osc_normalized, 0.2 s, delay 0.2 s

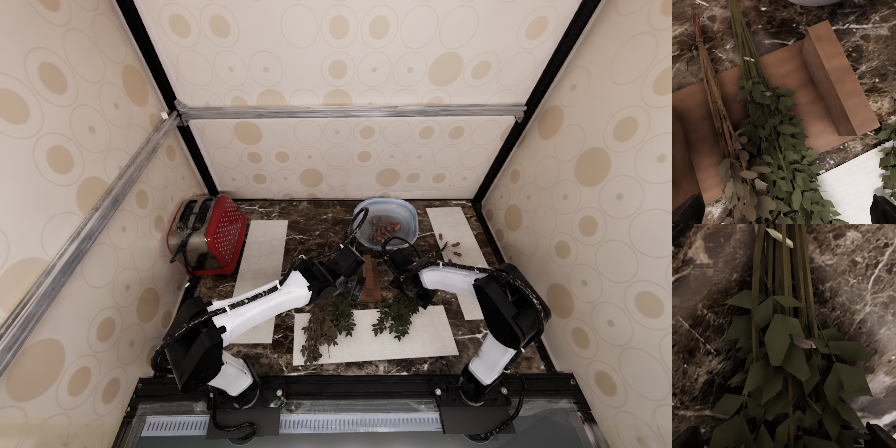R 297 -202 25, 31 -27 -91, -65 -76 1, 90. L 265 44 165, 51 -20 -84, -39 -92 -1, 94. Camera -127 67 896, 64 -1 -77, -1 -100 0

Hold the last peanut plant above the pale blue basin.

[-0.006, -0.002, 0.119, 0.000, 0.000, 0.000, -0.93, 0.000, 0.000, 0.000, 0.002, -0.002, 0.002, -1.00]
